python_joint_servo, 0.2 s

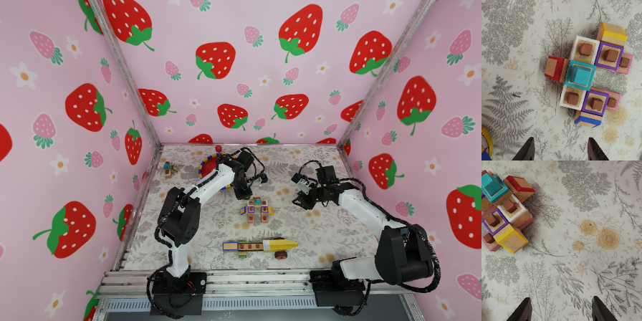R joints 9 81 52 -35 -24 -35, 307 -186 120, 33 46 -82, 77 -64 -5, 49. L joints -34 110 91 -57 11 41, 327 43 127, 9 -29 -95, -97 -23 -2, 43. Camera -114 86 904, 63 -2 -78, -2 -100 2
right.servo_j([0.152, 1.411, 0.906, -0.614, -0.415, -0.610])
right.gripper.move(0.049)
left.servo_j([-0.585, 1.916, 1.583, -0.997, 0.188, 0.717])
left.gripper.move(0.043)

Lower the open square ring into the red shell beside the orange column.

right.servo_j([0.144, 1.487, 0.896, -0.594, -0.554, -0.775])
right.gripper.move(0.050)
left.servo_j([-0.533, 1.793, 1.523, -0.975, 0.145, 0.612])
left.gripper.move(0.044)
